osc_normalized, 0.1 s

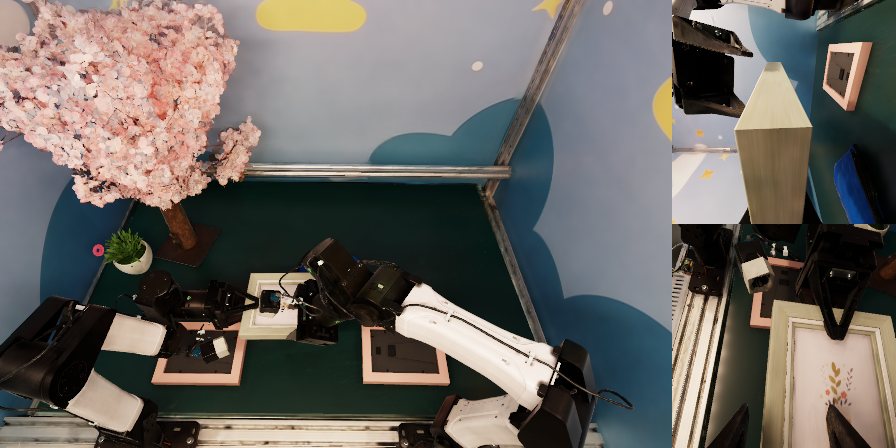R 165 4 219, 9 65 -75, 99 4 15, 56. L 221 91 175, 0 -100 0, -2 0 -100, 19. Camera -130 -75 868, 64 0 -77, 1 -100 0

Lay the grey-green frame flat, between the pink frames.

[0.002, 0.013, -0.011, -0.008, 0.034, -0.010, -0.19, 0.000, 0.000, 0.000, 0.000, 0.000, 0.000, 1.00]
